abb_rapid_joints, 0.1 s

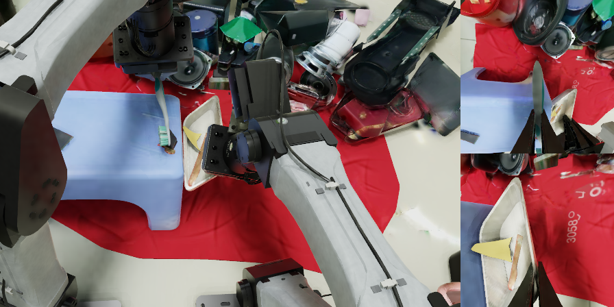R joints 11 55 40 -48 -5 20, 222 -100 110, 42 16 -90, -9 -97 -22, 8. L joints -26 99 98 -78 -1 -30, 320 1 196, 18 -6 -98, 6 -100 8, 10. Camera -117 -3 711, 50 -15 -85, -8 -99 13
T_ROB_R: MoveAbsJ [10.6,55.4,39.8,-48.3,-4.6,19.7], vmax, fine, tool0;
T_ROB_R: g_MoveTo 7.6;
T_ROB_L: MoveAbsJ [-26.4,98.9,97.7,-77.5,-1.2,-30.0], vmax, fine, tool0;
T_ROB_L: g_MoveTo 9.7;

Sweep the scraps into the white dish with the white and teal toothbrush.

T_ROB_R: g_MoveTo 0.0;
T_ROB_L: MoveAbsJ [-24.5,99.1,99.2,-79.1,0.1,-24.7], vmax, fine, tool0;
T_ROB_L: g_MoveTo 0.0;
